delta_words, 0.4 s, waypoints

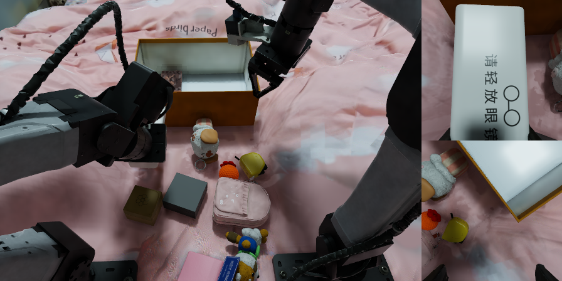R 120 374 449, -15 98 11, 57 -1 82, 77. L -116 460 353, 0 82 57, 100 0 0, 53. Camera 677, 2 78 62, 100 -2 0

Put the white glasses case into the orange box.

R left 3 up 8 near 6 ccw 1 tipleft 2 open 1 L right 0 tipaway 0 close 3
